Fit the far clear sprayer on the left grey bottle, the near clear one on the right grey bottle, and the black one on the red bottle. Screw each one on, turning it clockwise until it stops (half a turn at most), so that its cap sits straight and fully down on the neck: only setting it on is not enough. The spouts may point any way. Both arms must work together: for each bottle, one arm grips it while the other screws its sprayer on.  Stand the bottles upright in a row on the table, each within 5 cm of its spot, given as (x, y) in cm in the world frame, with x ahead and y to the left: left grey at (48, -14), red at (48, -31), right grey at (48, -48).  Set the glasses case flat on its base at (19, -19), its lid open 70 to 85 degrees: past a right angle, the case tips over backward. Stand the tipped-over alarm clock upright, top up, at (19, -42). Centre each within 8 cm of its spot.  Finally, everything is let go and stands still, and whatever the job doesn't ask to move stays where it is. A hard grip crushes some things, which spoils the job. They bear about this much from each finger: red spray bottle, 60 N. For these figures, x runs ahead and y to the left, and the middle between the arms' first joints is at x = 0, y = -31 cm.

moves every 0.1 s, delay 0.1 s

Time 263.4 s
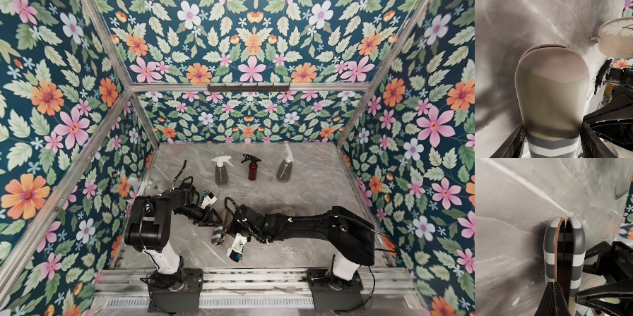C550 R487715324433573515429431513000 L477715333578560481559420490055

R500493500
R500493500
R500493500
R500493500
R500493500
R500494499
R500497499
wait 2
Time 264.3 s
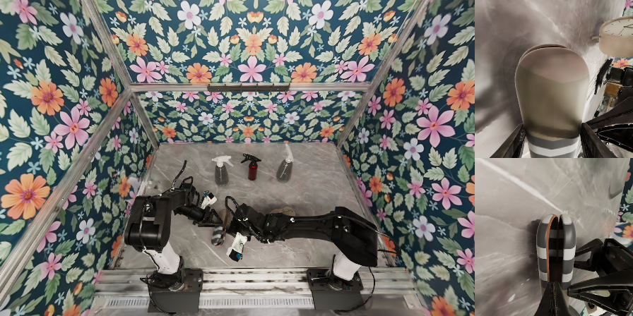C550 R487712324432571516430430512000 L477715333578560481559420490055

hold
R495504500
R490507501
R486510502
R484515503
R485519502
R486520501
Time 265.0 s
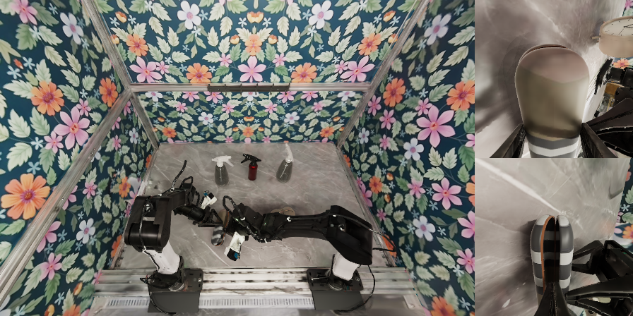C550 R485714325432571515430430512000 L477715333578560481559420490055

R487518501
R489517501
R490518502
R492520502
R493522501
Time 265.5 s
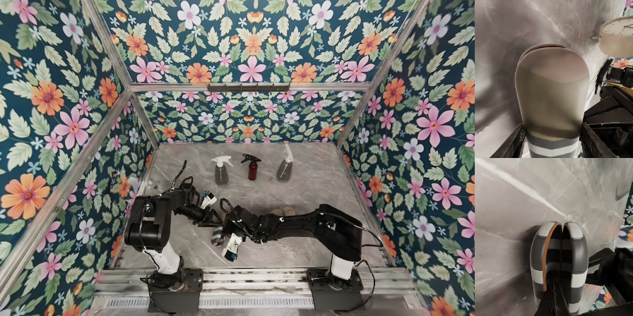C550 R482719325431571515430430512000 L477715333578560481559420490055

R494523500
R494524500
R495525499
R497522499 L500499500500500499514
R499517498 L500499500500500499511
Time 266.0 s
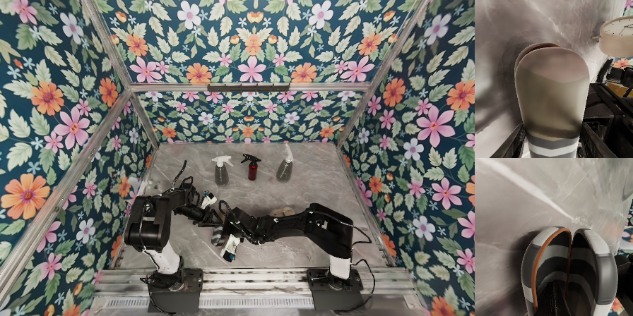C550 R480724326431571515430429512000 L477715333578560481559420490057

R500513498 L500499500500500499507
R500511498
R500512498
R501512498
R501514498 L492492502
R501516498 L483486504
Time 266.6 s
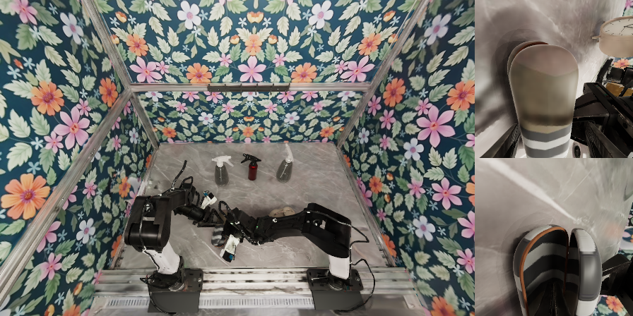C550 R480725326431570515431429512000 L477715332578560481559420490066

R501518498 L475478507501500502500
R501521497 L472474507502501505500
R502520497 L476474501503502512500
R503518497 L479475497504501518500
R501514497499500498511 L483477496506500522500
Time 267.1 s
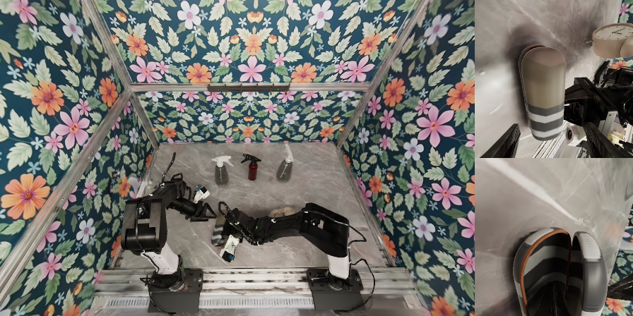C550 R479726326430570516431428512000 L470707336576563485562422487066

R499512497499500498511 L485481498505498525500
R497510498499500498519 L486485500504497526500
R496508498499500498511 L485486502504496527500
R494507498499500497517 L484486503505494527500
R494506498499500497511 L483485504507493528500
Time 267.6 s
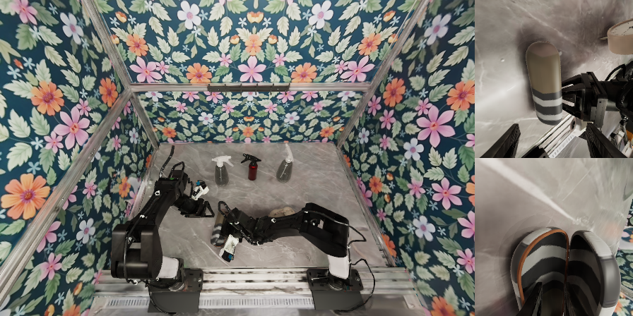C550 R478725326430569516431428511023 L467698335558581493578442478066

R494507498498500497516 L482484505508493528500
R496509498498501496510 L481484507508492528500
R498511498498501496506 L481483509509492527500
R499513498498501496500 L480482509510492527500
R501515497498501496500 L480481509511492527500
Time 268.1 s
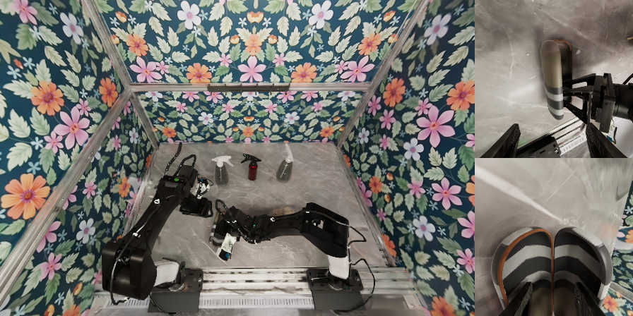C550 R476723327429569516432428511041 L465692334533594502592469475066

R501515497498501497500 L479479510511491528500
R503516497499501497495 L482484510509492521500
R506518497499500497495 L484489509507492514500
R508517496499500497494 L486495508505493509500
R511517495499500497494 L489496508504494507500
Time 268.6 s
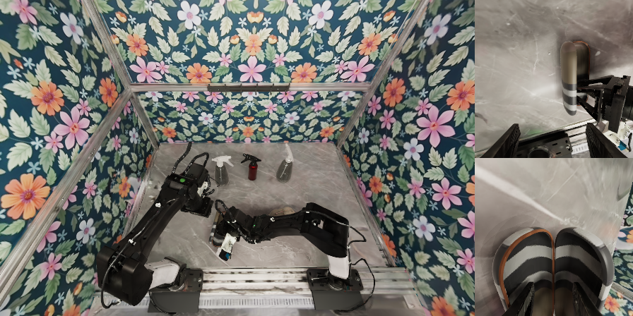C550 R476723327430570515431428512036 L463687335512599510596491475066

R509510496499500497494 L492495508504495505500
R506501498499500498494 L493495508504496504500
R508489498500500499494 L494495509504496504500
R514480496500500499494 L494495509505496504500
R521472495500500500494 L494495509505496503500
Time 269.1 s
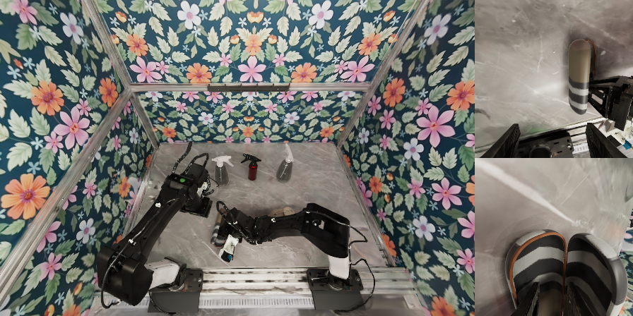C550 R479723325431571515430430512026 L462687334510599510597493477066

R527473493499500499494 L494495509505496503500
R531476492499500497494 L495495509505496503500
R531479492498500496494 L495495509505497503500
R526486493498499495494 L495495509505497503500
R521489493497499495500 L495495509505497503500
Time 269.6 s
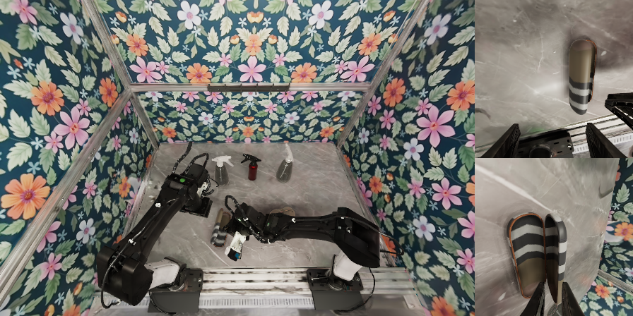C550 R486707324429568517433427511015 L462687334509599510597493477066

R518494494497498495500 L495495509505497503500
R515494494497498495500 L495495509505497503500
R511491495498498497500 L495495509505497503500
R508491496499498498500 L495495509505497503500
R505490497 L495495509505497503500
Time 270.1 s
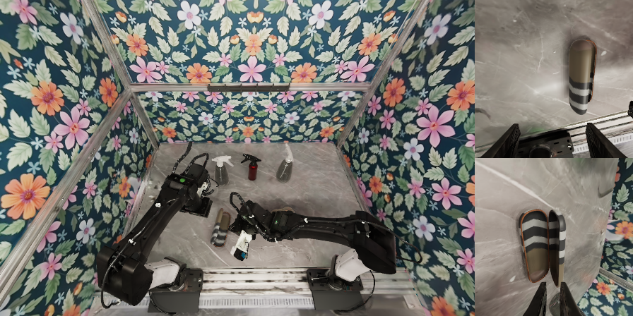C550 R492703322431571516430430513013 L462687334509599510597493477066

R503490499 L496495509504497503500
R502489499 L498495508504498501500
R502488499 L499496506503498501500
R502489499 L500499504
R501492500 L500499504
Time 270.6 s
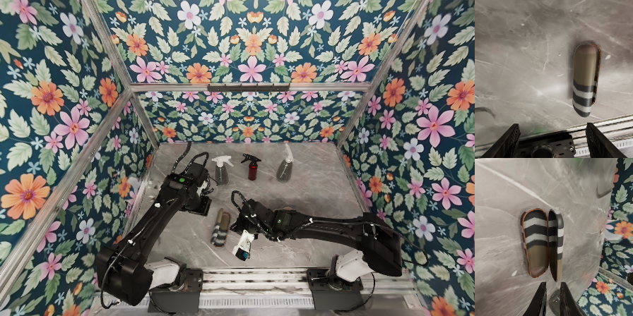C550 R493699322432571516430430512013 L460686336506599513598496479066

R500495500 L500499504
R499497500 L501499504
R499497500 L501499503
R498496500 L501499503
R498496500 L501499503
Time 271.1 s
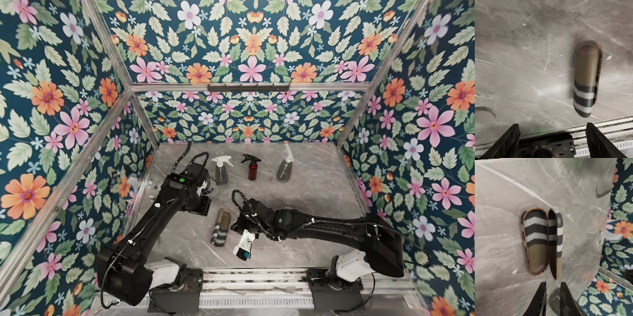C550 R494699322432572516429430513013 L460686336506599513598497480066

R498496500 L501499503
R498496500 L501499503
R498496500 L501499503
R498496500 L501499503
R498496500 L501499502
R498496500
R498497500
hold
